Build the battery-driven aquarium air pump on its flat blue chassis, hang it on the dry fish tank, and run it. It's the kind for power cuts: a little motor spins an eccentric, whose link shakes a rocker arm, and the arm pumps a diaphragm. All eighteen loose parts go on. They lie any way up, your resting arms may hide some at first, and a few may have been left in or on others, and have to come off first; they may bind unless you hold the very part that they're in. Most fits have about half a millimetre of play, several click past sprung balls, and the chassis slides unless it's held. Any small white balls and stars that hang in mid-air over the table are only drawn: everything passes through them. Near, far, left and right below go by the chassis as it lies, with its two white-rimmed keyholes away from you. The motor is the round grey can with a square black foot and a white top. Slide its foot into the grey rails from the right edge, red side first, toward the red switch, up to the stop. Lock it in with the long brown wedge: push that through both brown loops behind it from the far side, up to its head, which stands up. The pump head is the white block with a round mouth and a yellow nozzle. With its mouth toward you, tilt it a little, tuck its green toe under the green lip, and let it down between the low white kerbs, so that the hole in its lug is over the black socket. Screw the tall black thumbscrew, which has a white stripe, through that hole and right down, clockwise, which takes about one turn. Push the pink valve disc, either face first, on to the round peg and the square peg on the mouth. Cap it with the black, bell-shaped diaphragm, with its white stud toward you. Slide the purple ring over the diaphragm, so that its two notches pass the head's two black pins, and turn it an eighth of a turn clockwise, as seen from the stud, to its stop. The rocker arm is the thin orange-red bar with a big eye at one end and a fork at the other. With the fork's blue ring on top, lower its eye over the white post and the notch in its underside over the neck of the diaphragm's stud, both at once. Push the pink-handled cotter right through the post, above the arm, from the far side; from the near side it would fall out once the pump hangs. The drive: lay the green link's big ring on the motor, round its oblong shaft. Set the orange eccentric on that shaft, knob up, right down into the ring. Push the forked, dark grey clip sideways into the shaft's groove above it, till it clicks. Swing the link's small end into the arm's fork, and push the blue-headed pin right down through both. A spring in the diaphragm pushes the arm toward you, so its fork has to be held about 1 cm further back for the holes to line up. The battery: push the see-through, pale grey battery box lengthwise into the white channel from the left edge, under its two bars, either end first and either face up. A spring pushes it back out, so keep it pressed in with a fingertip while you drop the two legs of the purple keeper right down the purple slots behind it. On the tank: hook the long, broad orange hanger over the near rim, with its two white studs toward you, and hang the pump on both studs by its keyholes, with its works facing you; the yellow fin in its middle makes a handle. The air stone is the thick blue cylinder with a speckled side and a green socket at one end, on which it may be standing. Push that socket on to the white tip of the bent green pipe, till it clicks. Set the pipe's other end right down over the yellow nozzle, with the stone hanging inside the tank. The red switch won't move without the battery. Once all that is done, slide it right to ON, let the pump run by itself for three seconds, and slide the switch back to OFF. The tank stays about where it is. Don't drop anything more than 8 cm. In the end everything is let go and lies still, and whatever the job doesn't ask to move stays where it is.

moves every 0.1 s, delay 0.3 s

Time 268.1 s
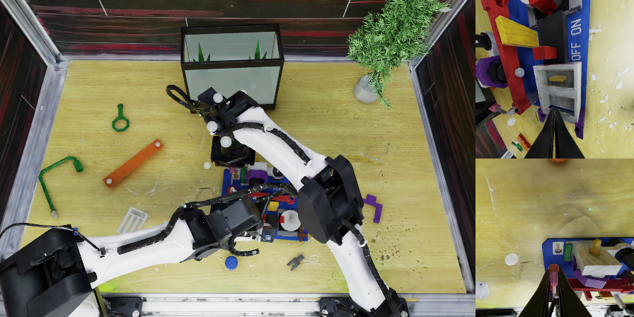C566 R502697335498600498600501494012 L502702303520589542485545412000

L476530482491502512500
L476530482491501512500
L475530482491501512500
R500500497 L476530482491502512500
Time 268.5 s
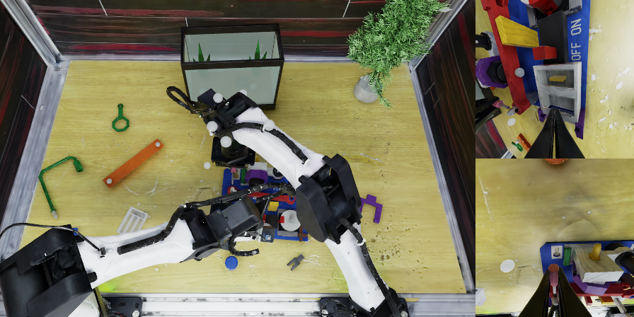C566 R502699336500600499600500493012 L502702303520589542485545412000

R500500494499501499490 L476530482491501512500
R501501493 L476530482491501512500
R502501493 L476530482491502512500
R503501494 L475530482491501512500
R503501494 L476530482491502512500
R503500494 L476530481491502512500
R503500495 L476530482491502512500
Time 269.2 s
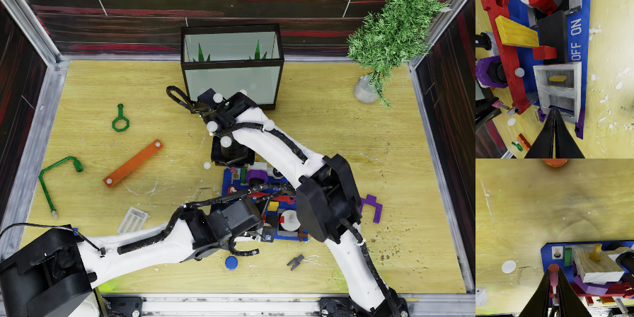C566 R502699336500600499600500492012 L502702303520589542485545412000

R502499496 L476530482491502512500
R501497497 L476530482491502512500
R500496498 L476530481491502512500
R500495499 L476530481491502512500
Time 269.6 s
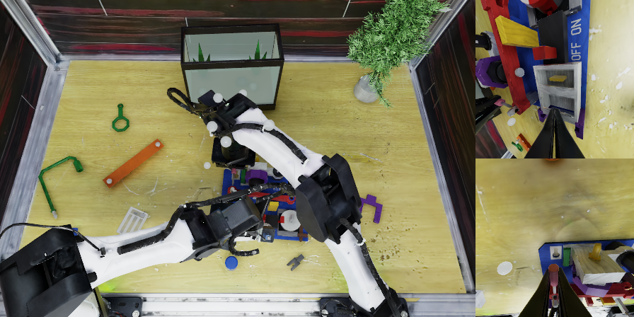C566 R503700336501600498600499492012 L502702303520589542485545412000

R499495499 L476530482491502512500
R499495499 L476530482491501512500
R499495499 L476530482491501512500
R499495499 L476530481491502512500
R500495499 L475530482491501512500
R499496499 L475530482491501512500
R499498499 L475530482491501512500
L476530482491501512500
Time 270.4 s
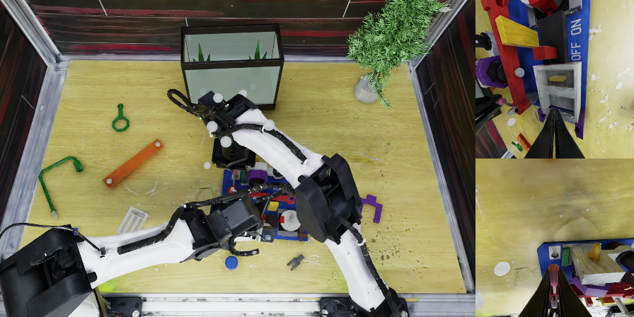C566 R503700335501600498600498492012 L502702303520589542485545412000

L476530482491502512500
R499501502 L476530482491501512500
R499501502 L476530482491501512500
R499501502 L476530482491502512500
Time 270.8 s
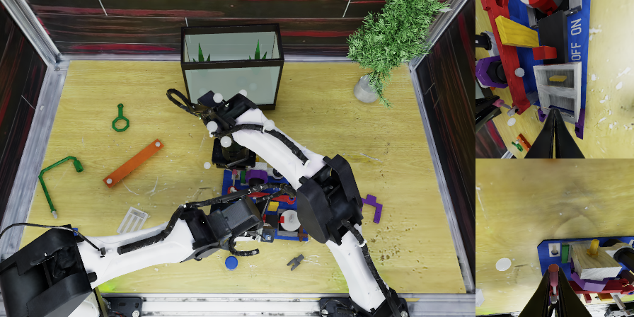C566 R503699335501600498600499492012 L502702303520589542485545412000

L476530482491501512500
L475530482491501512500
L476530482491502512500
L475530482491501512500
R499501502 L476530481491502512500
R498501503 L476530481491502512500
R498501503 L476530482491501512500
R499501502 L475530482491501512500
R500503501 L475530482491501512500
R501504500 L476530482491501512500
R500504500 L476530482491502512500
R500504500 L475530482491501512500
R500504500 L476530482491501512500
R501504500 L476530482491502512500
R501504500 L476530482491502512500
R501504500 L476530482491501512500
R500504499 L476530481491502512500
R500504499 L476530481491502512500
R500503500 L476530482491501512500
L475530482491501512500
L475530482491501512500
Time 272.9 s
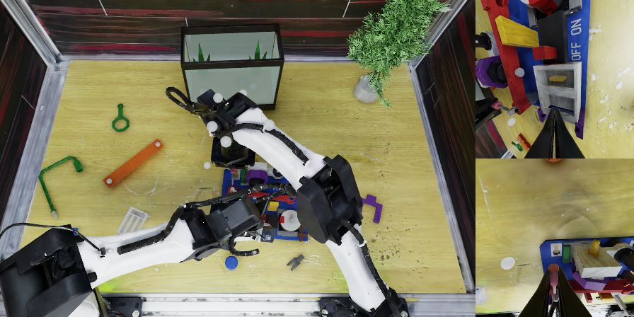C566 R502698335500600499600500492012 L502702303520589542485545412000

L475530482491501512500
L476530482491502512500
R502499500500501500490 L475530482491501512500
R504499500 L476530482491502512500
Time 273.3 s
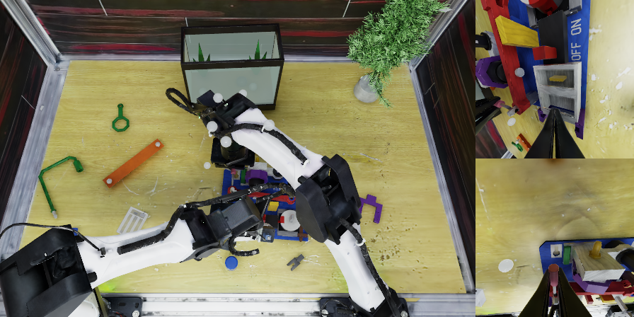C566 R502699335501600498600499492012 L502702303520589542485545412000

R503499500 L476530481491502512500
R502499499 L476530481491502512500
R502499498 L476530482491502512500
R502499499 L475530482491501512500
R502499499 L476530482491501512500
R502499498 L476530481491502512500
R502499499 L476530482491502512500
R502499499 L475530482491501512500
R501497500 L476530482491501512500
R501497500 L476530482491502512500
R501497500 L475530482491501512500
R501497500 L476530482491501512500
R501497500 L476530481491502512500
R501498500 L476530482491502512500
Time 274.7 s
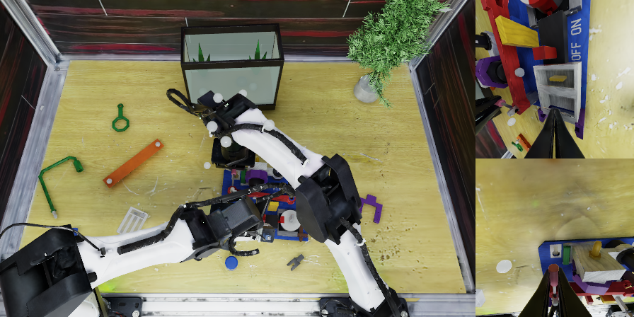C566 R503700335501600498600499492012 L502702303520589542485545412000

R501498500 L476530482491501512500
R501498500 L476530482491501512500
R500498500 L476530482491502512500
R500498500 L475530482491501512500
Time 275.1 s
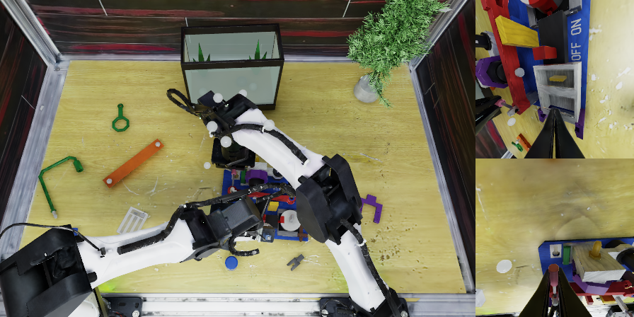C566 R503700335501600498600499492012 L502702303520589542485545412000

R500498500 L476530482491501512500
R500498500 L476530481491502512500
R500498500 L476530482491502512500
R500498500 L475530482491501512500
R500498500 L476530482491501512500
R500498501 L476530481491502512500
L476530482491502512500
L475530482491501512500
L475530482491501512500
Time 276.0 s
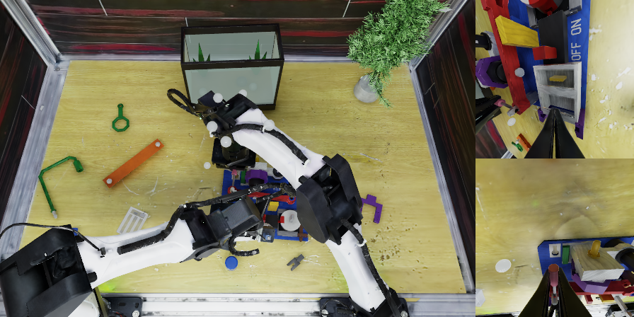C566 R503699335501600498600499492012 L502702303520589542485545412000

R498499498 L476530482491502512500
R497499495 L476530482491502512500
R497499494 L476530482491502512500
R498501493501500501490 L476530481491502512500
R497502491 L476530481491502512500
R495503490 L476530482491502512500
R493503491 L475530482491501512500
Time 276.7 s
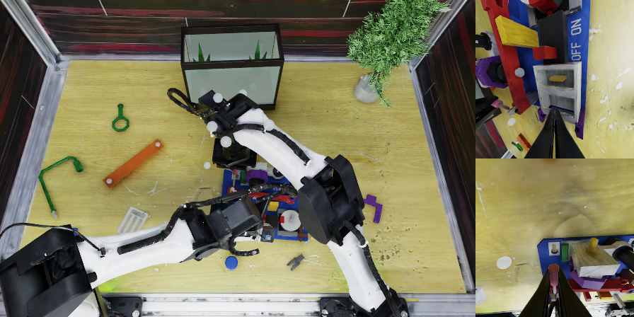C566 R503698334501600498600499491012 L502702303520589542485545412000

R493503494 L476530482491502512500
R492504495 L476530481491502512500
R492504496 L476530481491502512500
R492504496 L476530481491502512500
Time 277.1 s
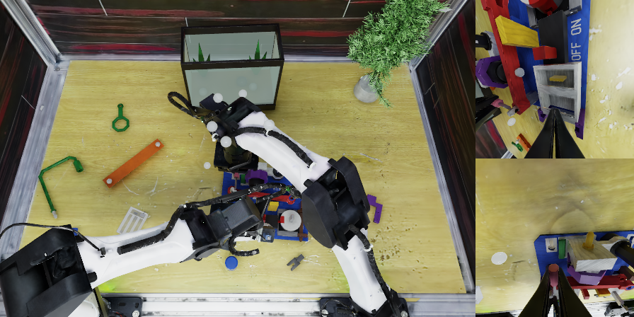C566 R504698332501600499600498491012 L502702303520589542485545412000

R492504496 L476530482491501512500
R492504496 L475530482491501512500
R492503497 L475530482491501512500
R492502498 L475530482491501512500
R494501499 L476530482491501512500
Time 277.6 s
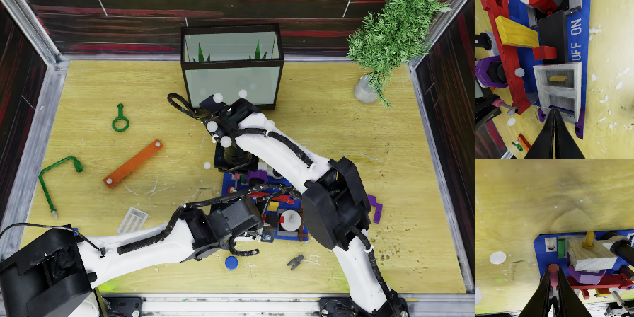C566 R504698332502600499600498491012 L502702303520589542485545412000

R494501499 L476530482491501512500
R494501499 L476530482491501512500
R494501499 L475530482491501512500
R494501500 L475530482491501512500
R494501500 L475530482491501512500
R495501500 L476530482491501512500
R494501496 L476530482491502512500
R493501493 L476530482491502512500
R492501490 L476530482491501512500
R491499489 L476530481491502512500
R491499488 L476530482491502512500
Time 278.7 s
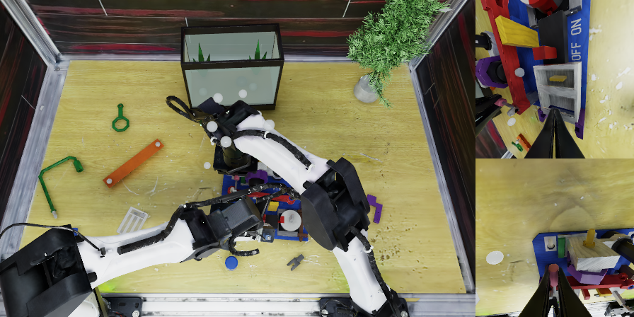C566 R504699331503600499600497491012 L502702303520589542485545412000

R492500488498499502490 L475530482491501512500
R492500489497499502490 L475530482491501512500
R493500488496499503490 L476530481491502512500
R493500486495499502490 L476530482491502512500
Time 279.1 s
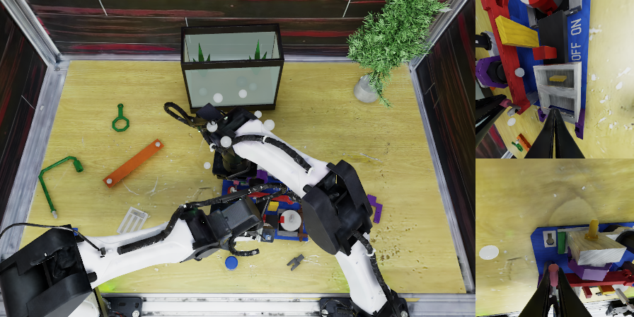C566 R504699328504600499600496491012 L502702303520589542485545412000

R493500485494498502490 L476530482491502512500
R493500486494498502490 L476530482491502512500
R493500486494498502490 L476530481491502512500
R493500486494498502490 L476530481491502512500
